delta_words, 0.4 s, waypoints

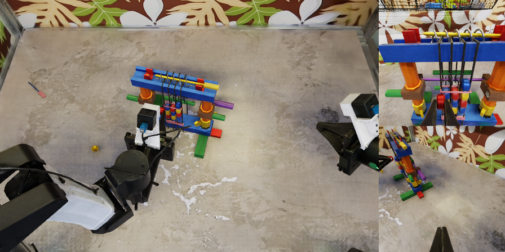R 262 534 281, -60 41 69, 76 0 65, 0. L -72 582 340, 22 8 97, 97 3 -22, 9. Camera 720, -1 88 48, 100 1 0

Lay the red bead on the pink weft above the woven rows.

R down 1 tipaway 0 L right 6 up 14 near 1 tipaway 2 cw 2 tipright 2 close 9
